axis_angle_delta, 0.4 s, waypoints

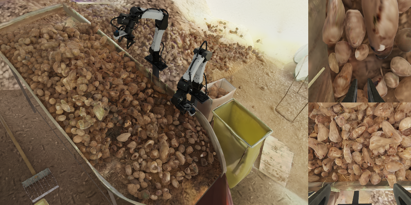R 275 -276 312, 48 -1 -87, -2 -100 0, 94. L 236 325 49, 7 26 -96, 100 -6 6, 16. Camera 1114 997 1516, -42 -47 -78, -75 66 0

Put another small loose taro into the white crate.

right position: 0.0 0.0 0.0
left position: 0.4 1.0 -2.7; rotation: -0.34 0.13 0.93 0.9; gripper: 1.6
